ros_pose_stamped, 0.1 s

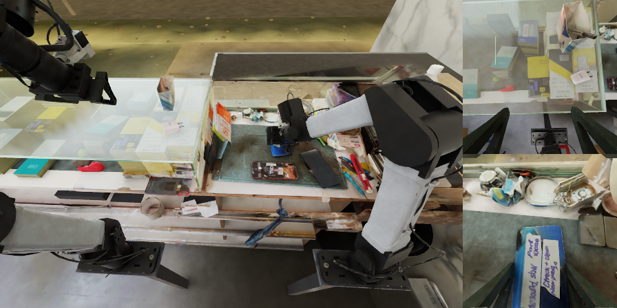R 443 -152 19, 64 11 -76, 9 -99 -7, 72. L 273 349 304, 48 0 -88, -3 -100 -1, 92. Camera -90 -1 549, 64 5 -77, 5 -100 -2
right_pose: {position: {x: 0.4433, y: -0.1519, z: 0.0189}, orientation: {x: -0.939, y: -0.032, z: -0.340, w: 0.048}}
right_gripper: {position: 0.0721}
left_pose: {position: {x: 0.2731, y: 0.3493, z: 0.3039}, orientation: {x: -0.968, y: 0.016, z: -0.249, w: 0.002}}
left_gripper: {position: 0.0922}

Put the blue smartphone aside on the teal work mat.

right_pose: {position: {x: 0.4423, y: -0.1538, z: 0.0159}, orientation: {x: -0.940, y: -0.027, z: -0.338, w: 0.042}}
right_gripper: {position: 0.0656}
left_pose: {position: {x: 0.2732, y: 0.3492, z: 0.3040}, orientation: {x: -0.968, y: 0.016, z: -0.250, w: 0.002}}
